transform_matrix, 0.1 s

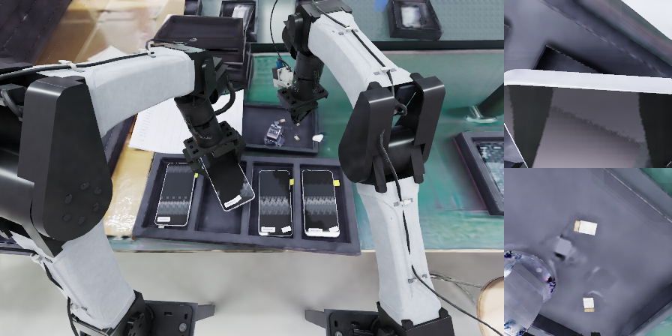R 462 -82 67, -5 3 -100, 51 -86 -5, 7. L 316 95 69, -20 -18 -96, 53 -84 5, 77. Camera 50 2 551, 48 4 -88, 4 -100 -3
right matrix: 0.858 0.512 -0.048 0.462 0.514 -0.857 0.033 -0.082 -0.024 -0.053 -0.998 0.067; gripper: 0.007
left matrix: 0.820 0.534 -0.204 0.316 0.504 -0.844 -0.185 0.095 -0.271 0.049 -0.961 0.069; gripper: 0.077

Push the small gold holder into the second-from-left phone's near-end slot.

right matrix: 0.953 0.302 0.005 0.449 0.300 -0.948 0.103 -0.063 0.035 -0.096 -0.995 0.112; gripper: 0.000
left matrix: 0.672 0.728 -0.137 0.326 0.688 -0.682 -0.249 0.101 -0.275 0.073 -0.959 0.087; gripper: 0.060
